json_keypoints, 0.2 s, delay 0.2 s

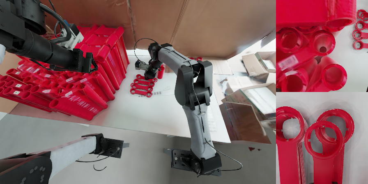R 456 36 33, 1 39 -92, 98 -18 -6, 20. L 277 269 304, 48 0 -87, -2 -100 -1, 92. Camera 43 2 551, 48 13 -87, 13 -99 -8
{"right": {"points": [454.4, -10.9, 143.9, 436.6, 39.2, 34.5, 475.7, 32.2, 32.2]}, "left": {"points": [218.6, 269.0, 409.2, 275.8, 212.5, 304.0, 277.7, 324.7, 304.6]}}

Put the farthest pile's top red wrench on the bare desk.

{"right": {"points": [425.5, -88.4, 183.4, 411.9, -36.9, 74.4, 447.9, -41.8, 73.6]}, "left": {"points": [227.7, 190.7, 407.5, 286.3, 130.6, 305.2, 273.9, 240.8, 294.1]}}
